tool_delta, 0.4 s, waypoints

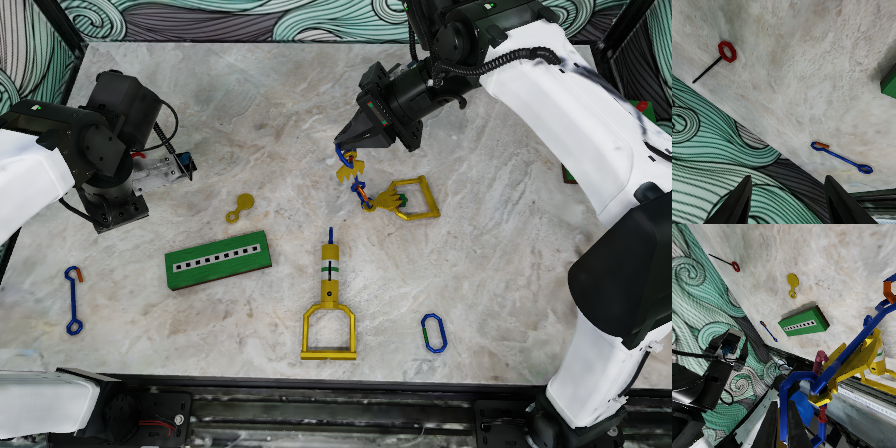R 5 473 344, -76 64 -9, 61 66 -43, 6. L -338 550 299, -44 87 23, 40 42 -81, 52. Camera 698, -2 91 42, 100 2 0

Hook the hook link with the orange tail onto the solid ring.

R503502501493508498494 L448529531480506462499
